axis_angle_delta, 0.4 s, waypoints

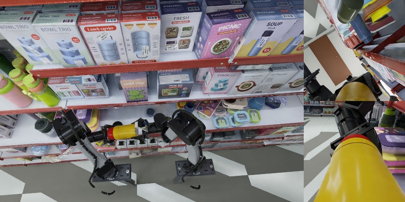R 210 106 278, 1 98 -18, 100 0 5, 81. L 230 213 223, 29 -91 -30, 85 10 52, 67. Camera -119 -1 1181, 50 -1 -87, -5 -100 -2

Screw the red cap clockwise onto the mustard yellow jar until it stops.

right position: -0.8 0.8 0.2; rotation: -0.01 0.99 -0.16 44.4; gripper: 6.1
left position: -1.0 -1.3 0.4; rotation: -0.60 0.73 -0.34 3.5; gripper: 5.3
